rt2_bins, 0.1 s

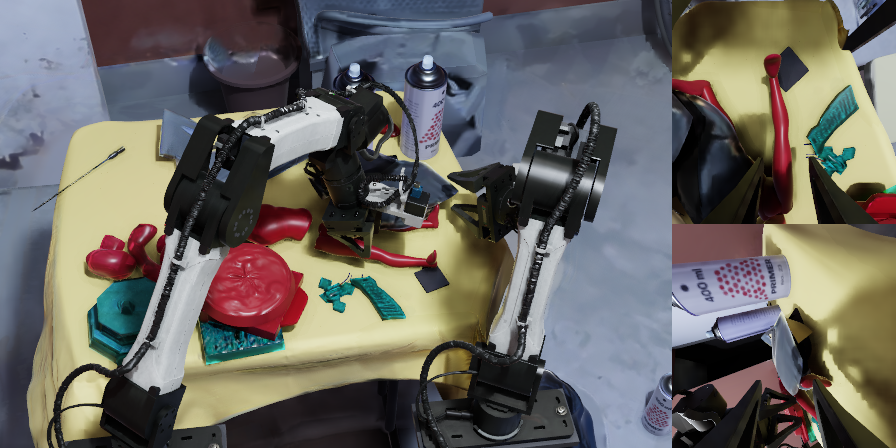R 373 -253 65, 68 64 -34, -35 -12 -93, 52. L 306 -104 53, -16 -28 -95, -91 41 4, 46. Camera -576 51 1125, 65 -8 -76, -12 -99 0

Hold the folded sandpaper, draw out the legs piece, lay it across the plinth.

0 129 129 127 128 128 128 114 128 128 125 128 128 128 134
